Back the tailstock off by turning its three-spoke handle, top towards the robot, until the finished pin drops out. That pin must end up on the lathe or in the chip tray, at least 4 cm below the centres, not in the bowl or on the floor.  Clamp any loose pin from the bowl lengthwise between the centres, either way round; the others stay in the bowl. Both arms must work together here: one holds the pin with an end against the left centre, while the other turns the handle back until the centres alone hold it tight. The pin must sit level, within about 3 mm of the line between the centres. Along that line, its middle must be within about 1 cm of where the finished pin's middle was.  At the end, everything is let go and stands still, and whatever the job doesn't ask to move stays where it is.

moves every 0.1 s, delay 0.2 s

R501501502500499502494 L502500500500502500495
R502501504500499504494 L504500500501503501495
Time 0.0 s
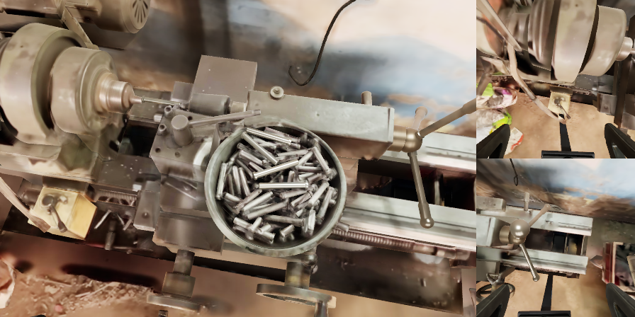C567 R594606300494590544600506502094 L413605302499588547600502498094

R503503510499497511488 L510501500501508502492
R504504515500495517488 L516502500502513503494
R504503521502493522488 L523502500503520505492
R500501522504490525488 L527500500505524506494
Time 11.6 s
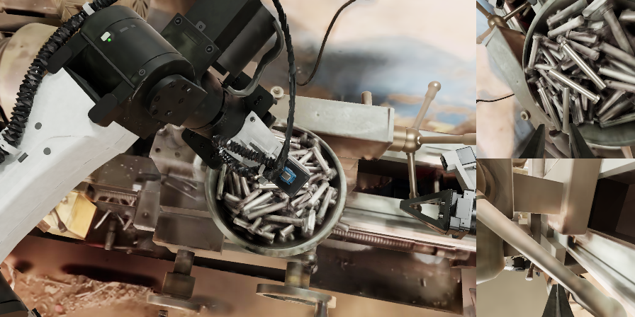C567 R569661293407527525530595507000 L504613303543589516435542437024

R499498502497500502500
R499498502497500502500
R500498502497500502500
R500498502497500502500
R500499501499500501500 L500504500499500501500
R500500500500500500500 L500509501498500502500
L500515501496499503500
L500518501495499504500
L500517500496499504500
R499498499 L499516500496499504500
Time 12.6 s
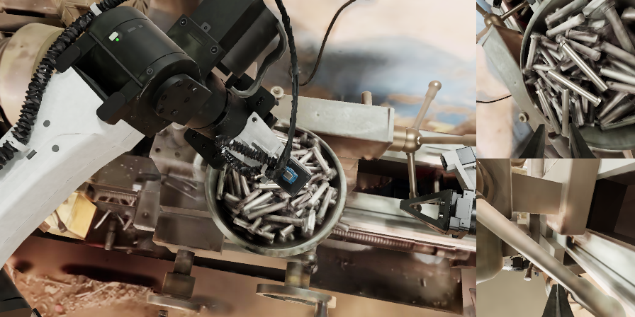C567 R569661293407528525531595508000 L505615304541590514435540436024

R499498499 L498514500496499503500
R499498499 L498515500496499503500
R499498499 L499515500496499503500
R499498499 L499516499496499504500
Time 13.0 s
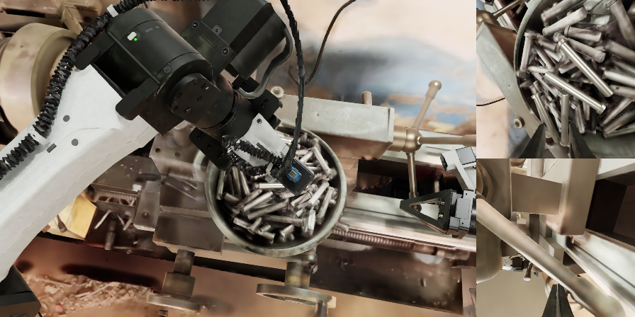C567 R569661293407528525531595508000 L506617304540591512434538435024

R499498499 L498517499496499504500
R499498499 L498515499497499503500
R499498499 L497511499497499503500
R499498499 L497509499498499502500
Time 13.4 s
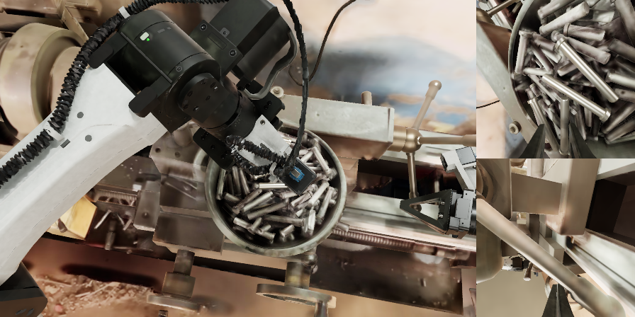C567 R569661293407528525531595508000 L506620305538592511433535435024

L497508499
L498507499
L497507499
L497506499
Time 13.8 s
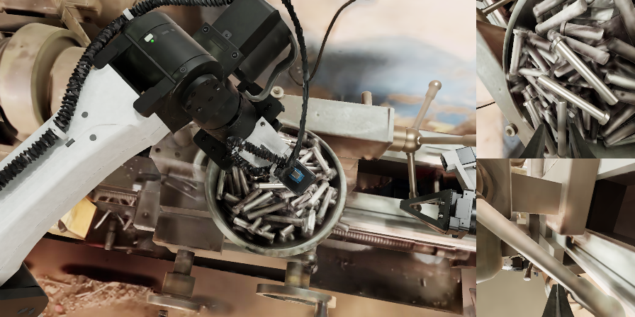C567 R569661293407528525531595508000 L506621305537592510433534434024

L497506499
L497506499
L497505499
L497505500
L498503500
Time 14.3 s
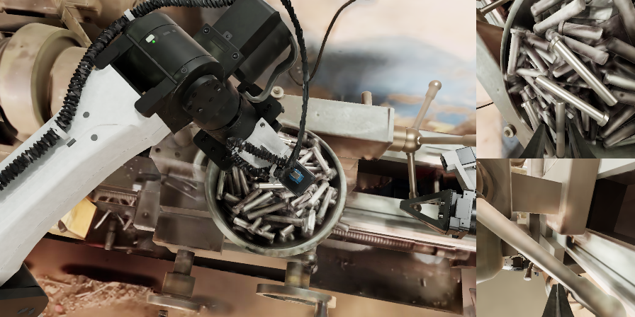C567 R569661293407528525531595507000 L505622304537593509433533434024

L499502500
L499502500
L499502500
L499502500
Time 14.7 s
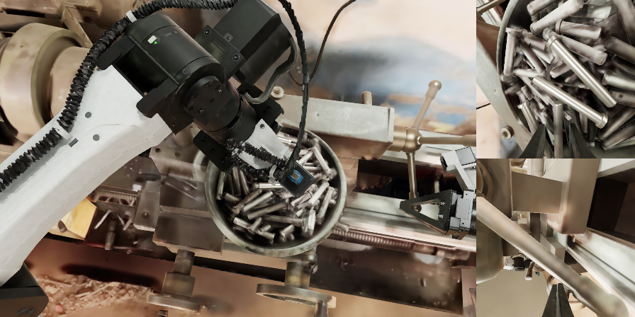C567 R569661293407528525530595507000 L505622304537593509433533434024

L499502500
L498502500
L498502500
L498501499
L498500499
L498500498
L498500498
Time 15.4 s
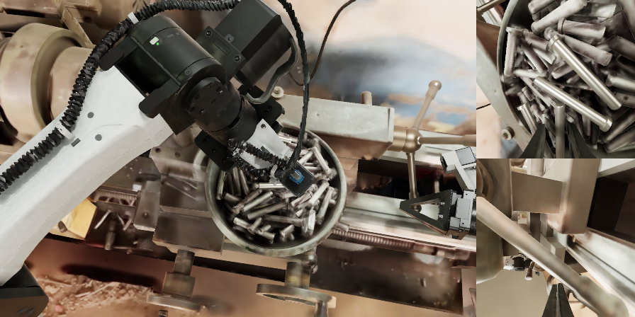C567 R569661293407528525530595507000 L506622305537592510433534434024

L497500498499500501494
L497500499499500501494
L497500498499500501488
L499499498499500501490
L499499498499500501492
L497500497499500501494
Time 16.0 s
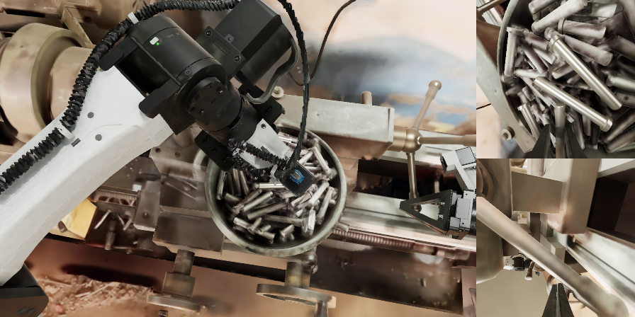C567 R569661293407528525530595507000 L506622305538592510433535434009

L496501497498499502495
L496501497498499502495
L496501497498500502495
L496501498499500502504
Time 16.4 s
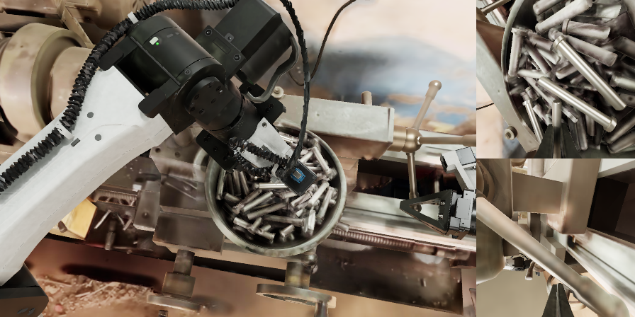C567 R569661293407528525530595507000 L506622305538592510433535435008

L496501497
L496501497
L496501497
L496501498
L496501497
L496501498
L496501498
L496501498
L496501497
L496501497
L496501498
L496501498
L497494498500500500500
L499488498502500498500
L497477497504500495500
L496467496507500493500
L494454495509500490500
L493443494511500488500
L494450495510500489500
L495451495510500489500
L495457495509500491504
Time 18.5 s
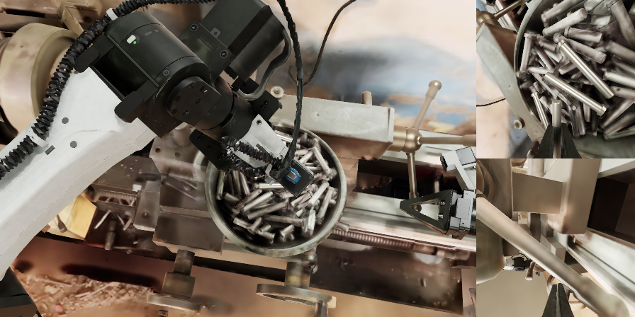C567 R569661293407528525530595507000 L505614304543589515435542437003

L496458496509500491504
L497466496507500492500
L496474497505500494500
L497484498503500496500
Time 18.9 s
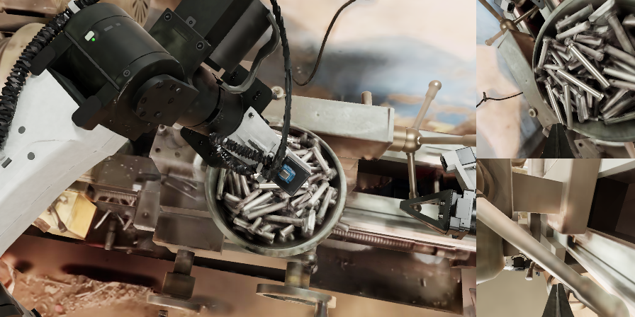C567 R569661293407528525530595507000 L505608303547586519437548439000

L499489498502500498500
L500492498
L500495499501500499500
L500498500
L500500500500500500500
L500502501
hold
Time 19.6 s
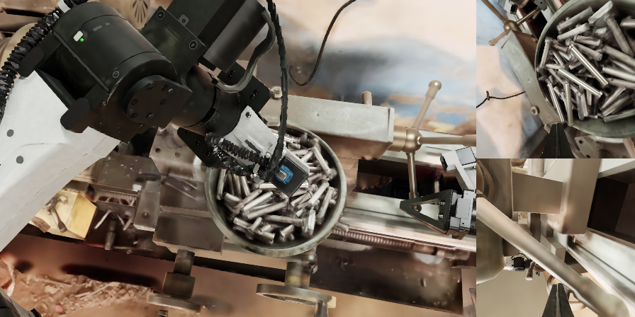C567 R569661293407528525530595507000 L504608303547586519437547438000

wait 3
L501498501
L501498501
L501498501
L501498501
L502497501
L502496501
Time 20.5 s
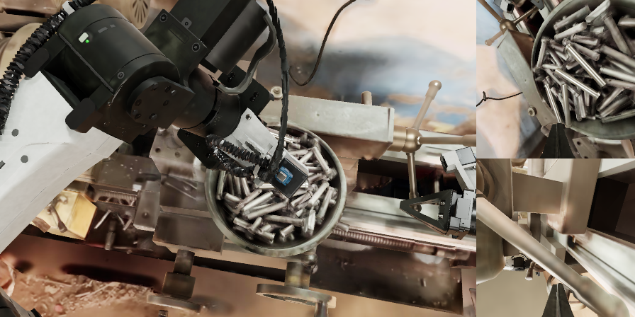C567 R569661293407528525530595507000 L504609303546587518437546438000

L502496501
L501496502
L501496502
L501498500500498499514
L501500499499497499506
L502501499497492499500
L503500498496488498500
L506498498495482496506
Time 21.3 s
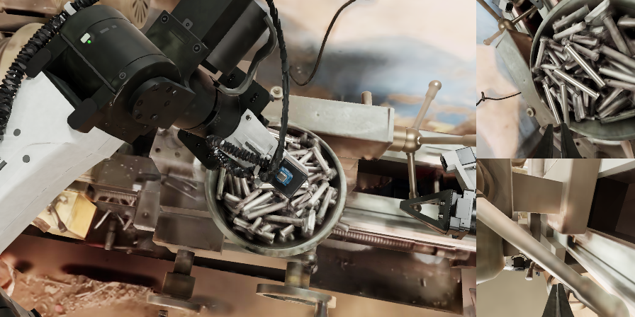C567 R569661293407528525530595507000 L504610303545587517438545436003

L507499497494478496507
L507497499494474495507
L506494501495472495500
L506493503495471494500
